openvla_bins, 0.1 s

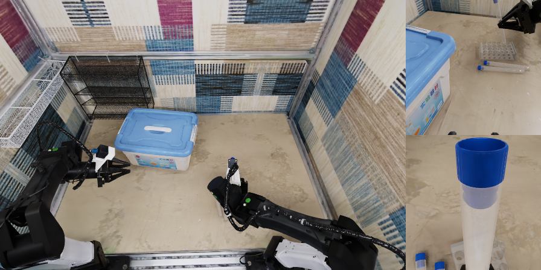R 115 162 821, 13 -35 93, 99 -1 -14, 13. L -268 116 746, 92 1 39, 26 74 -62, 25. Camera 886, 0 -63 -77

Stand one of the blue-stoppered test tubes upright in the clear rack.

136 126 135 134 130 130 0 128 128 128 128 128 128 69
